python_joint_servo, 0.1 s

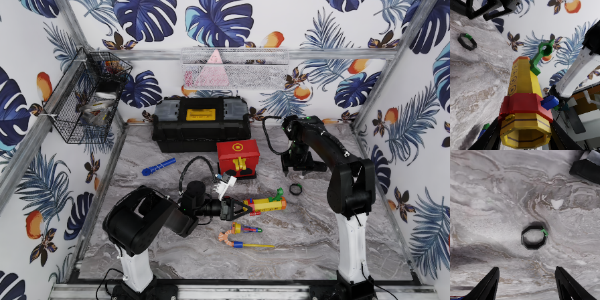R joints 15 129 116 -81 3 16, 410 -205 99, -5 -8 -100, -1 -100 8, 62. L joints -32 105 30 64 56 -47, 245 -12 135, 3 -99 -11, -55 -11 83, 48. Camera -122 54 900, 63 1 -78, 1 -100 0
right.servo_j([0.258, 2.246, 2.019, -1.409, 0.058, 0.272])
right.gripper.move(0.062)
left.servo_j([-0.553, 1.831, 0.521, 1.119, 0.980, -0.825])
left.gripper.move(0.048)

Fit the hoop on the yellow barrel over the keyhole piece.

right.servo_j([0.162, 2.405, 2.100, -1.497, -0.063, 0.224])
left.servo_j([-0.551, 1.741, 0.503, 0.997, 0.982, -0.762])
left.gripper.move(0.038)
